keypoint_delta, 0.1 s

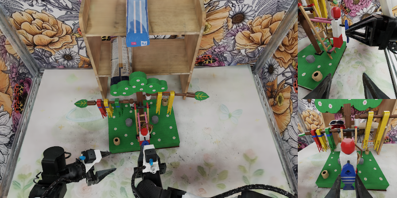R -5 743 263, -17 11 98, 99 4 17, 25. L -130 777 225, 90 24 35, 36 0 -93, 56. Camera 926, 1 85 53, 100 -1 0

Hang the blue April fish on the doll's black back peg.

R499501505507501502498499500 L500500500502500496498500504
